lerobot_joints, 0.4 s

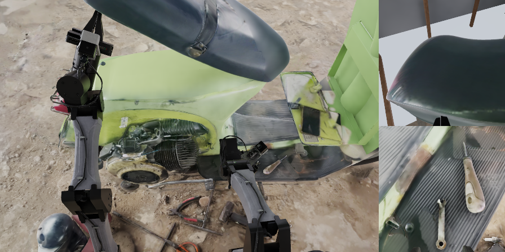R joints 6 82 58 -37 41 52, 340 -282 80, 43 -61 -66, -83 -55 -4, 37. L joints 4 114 138 36 22 9, 458 172 627, 50 -35 79, -1 -91 -41, 0. Camera -108 -12 965, 58 -4 -82, -2 -100 3
{"right_j1.pos": 5.8, "right_j2.pos": 81.8, "right_j3.pos": 58.4, "right_j4.pos": -36.6, "right_j5.pos": 41.4, "right_j6.pos": 52.1, "right_grip.pos": 40, "left_j1.pos": 3.6, "left_j2.pos": 114.3, "left_j3.pos": 137.5, "left_j4.pos": 36.3, "left_j5.pos": 21.8, "left_j6.pos": 8.7, "left_grip.pos": 0}

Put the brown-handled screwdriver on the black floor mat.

{"right_j1.pos": 8.4, "right_j2.pos": 85.0, "right_j3.pos": 62.0, "right_j4.pos": -45.6, "right_j5.pos": 40.3, "right_j6.pos": 57.8, "right_grip.pos": 40, "left_j1.pos": 2.7, "left_j2.pos": 114.0, "left_j3.pos": 137.0, "left_j4.pos": 35.9, "left_j5.pos": 23.5, "left_j6.pos": 8.8, "left_grip.pos": 0}
